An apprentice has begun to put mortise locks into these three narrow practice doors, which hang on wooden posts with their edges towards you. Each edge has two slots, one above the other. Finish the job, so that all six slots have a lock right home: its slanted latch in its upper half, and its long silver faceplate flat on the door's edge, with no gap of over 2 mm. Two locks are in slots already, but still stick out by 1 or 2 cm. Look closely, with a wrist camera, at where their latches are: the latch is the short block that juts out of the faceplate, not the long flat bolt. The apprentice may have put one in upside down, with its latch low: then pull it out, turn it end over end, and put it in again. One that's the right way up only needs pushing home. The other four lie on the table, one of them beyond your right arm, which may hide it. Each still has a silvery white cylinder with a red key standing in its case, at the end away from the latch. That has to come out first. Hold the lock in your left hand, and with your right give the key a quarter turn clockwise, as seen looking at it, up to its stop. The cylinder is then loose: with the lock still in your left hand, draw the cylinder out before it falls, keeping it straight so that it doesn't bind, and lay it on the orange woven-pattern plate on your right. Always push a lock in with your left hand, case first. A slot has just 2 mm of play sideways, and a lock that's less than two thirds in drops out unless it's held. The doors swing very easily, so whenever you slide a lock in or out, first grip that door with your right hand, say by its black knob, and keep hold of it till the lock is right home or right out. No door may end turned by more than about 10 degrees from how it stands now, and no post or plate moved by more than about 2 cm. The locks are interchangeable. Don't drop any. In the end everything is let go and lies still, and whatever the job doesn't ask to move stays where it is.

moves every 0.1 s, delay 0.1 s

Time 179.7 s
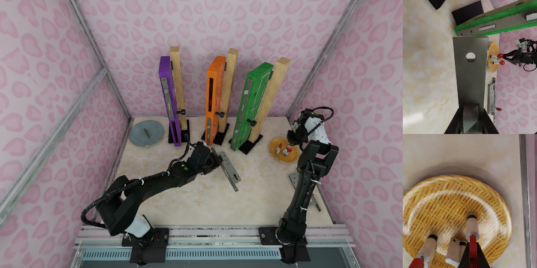C551 R636707399504600509597498477006 L525680355567553552557418511020

R498498500
R499498500
R498499500
R498499500
R498498501
R499499500
R499499500
R499499500
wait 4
R499499501500500500519
R499499501500500500519
R500499501500500500514
hold
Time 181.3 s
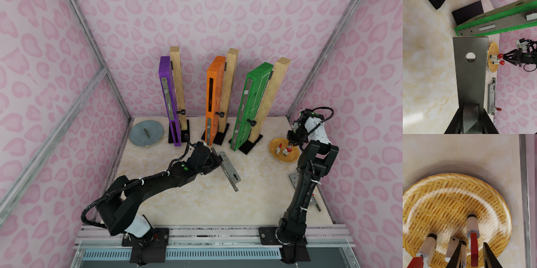C551 R636707398505600508597497477023 L525681355567553552557418511020

R501499502
R500499502
R500490501 L493492501501500502490
R500482499 L486486501503500503490
R500459503509497495500 L477469505507499504490
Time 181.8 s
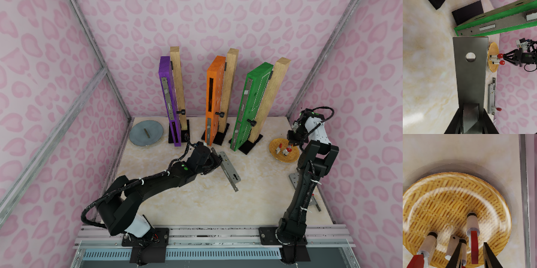C551 R636706398505600508597497477023 L525681355567554552557419511020

R499442507516495492500 L470451508510498503490
R489427497522491487500 L467437510514497502490
R480422490526488483500 L468430510516497502490
R467434480526484479500 L468430510517497503490
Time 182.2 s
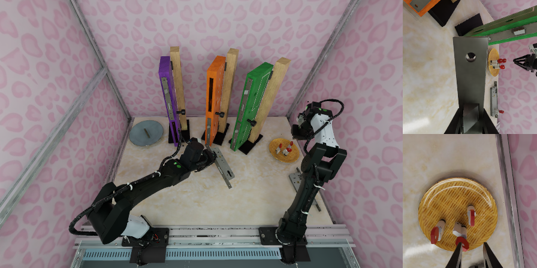C551 R634688396510597523598495480023 L517673357564552557560420506020

R464443481528483476500 L465433508517497505490
R462459481528482471500 L460436508517496508490
R461467482529482467500 L457436507518495511490
R458474485530481462500 L455433507520495514490
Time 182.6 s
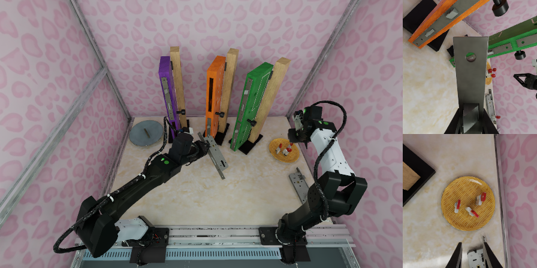C551 R618670382521584550597478496023 L508656360561545565563422496020

R456475487533482458500 L452431506522494517490
R450476492533483454500 L452429508524494520490
R446476496533485453500 L453429509526494523490
R440470502532488456500 L459431513527495526490
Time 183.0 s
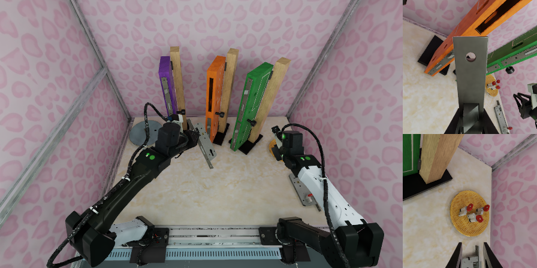C551 R597668371529557577580442513023 L496639364552540576574434484020

R438466503530492459500 L464434515527496528490
R436460506528495465540 L473440520526496529490
R434461507526497469540 L481447525525496529490
R430467512522496474540 L491458529523497529490
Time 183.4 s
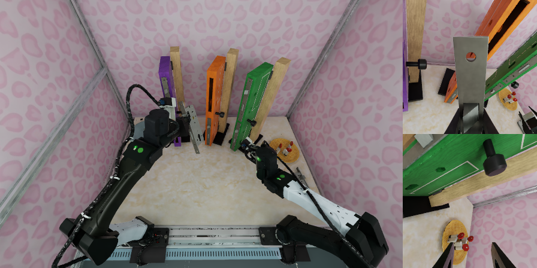C551 R571662370523524594546412511052 L487621370543530585587459471020

R426471514520494476529 L495464531522497529490
R428472522521493478520 L501467530520498525490
R429467529524493481506 L505467528519498520490
R438470539527493480500 L508467521516498513490
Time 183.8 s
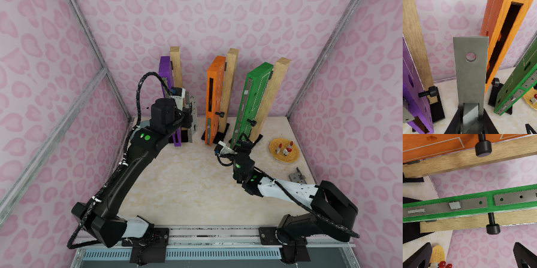C551 R545660375513504599516401502091 L489618380537530588593487465020

R445477544529493477500 L508468516514498506490
R465487544522495480500 L506467507512499502490
R483493541516498484500 L503467503511499500490
R499487529512500493500 L499466500511498499490
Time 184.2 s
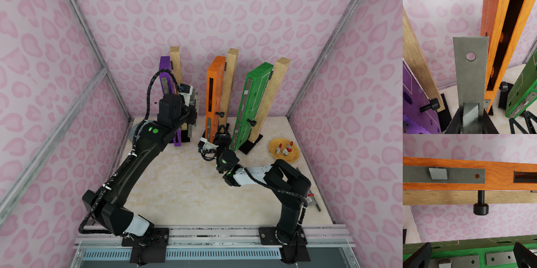C551 R527660389504485599492401485091 L492619386536530588593498463020

R502484519510501499500 L498465499510498498490
R500490509508500501500 L498466499510498498490
R499497504505499502500 L497466498510498498490
R499504503504499501500 L497468498509498498490
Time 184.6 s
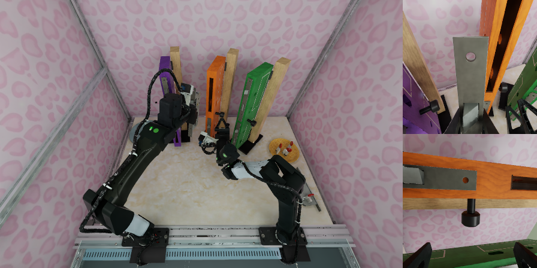C551 R528655395504477597488403478091 L492619386536529589593498463020

R500505503503500502500 L497468498509498498490
R500506503503500502500 L497471499508498498490
R500506503503500502500 L497479499506498499490
R501505503 L498491500503498500490
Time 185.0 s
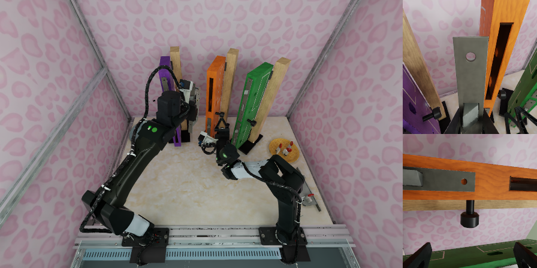C551 R527655395504477597488403477091 L492612386536523590593500463020

R501499501
R501495500502500502500 L499503499
R500495499 L500503499
R500498500 L500503499
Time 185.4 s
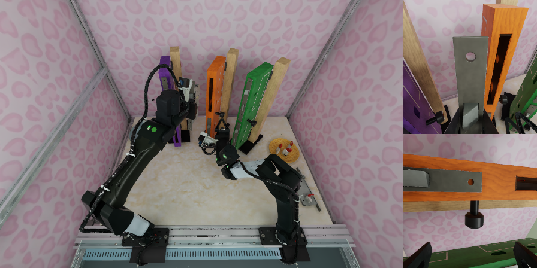C551 R528656396504475597489404476091 L492610386534521592594500465020

L500503499
L500503499
R499500507499498499500 L503502498500498500490
R497501514498497499500 L506500497501496499490
R500499521498498499500 L516499492501497499490
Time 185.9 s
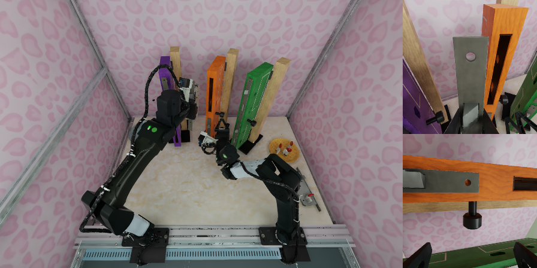C551 R528655396504474597490404475091 L492610386533521592594501466020

R501500525 L523499489
R500504524497499498500 L521498493
R498507523496499498500 L516498498501499498490
R497507521496499498500 L507498504
